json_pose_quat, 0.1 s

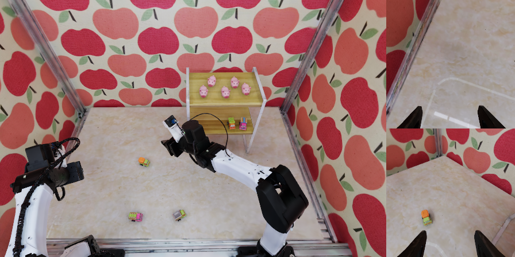R 393 47 210, 60 66 -44, 74 -67 0, 61. L 260 406 177, 53 17 -83, 33 -95 1, 69. Camera -110 -40 890, 63 -1 -78, -2 -100 0
{"right": {"position": [0.393, 0.047, 0.210], "rotation": [0.212, -0.776, -0.346, -0.483], "gripper": 0.061}, "left": {"position": [0.260, 0.406, 0.177], "rotation": [0.042, -0.944, -0.160, -0.286], "gripper": 0.069}}

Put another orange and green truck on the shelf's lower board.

{"right": {"position": [0.389, 0.076, 0.170], "rotation": [0.241, -0.759, -0.392, -0.461], "gripper": 0.062}, "left": {"position": [0.260, 0.405, 0.177]}}
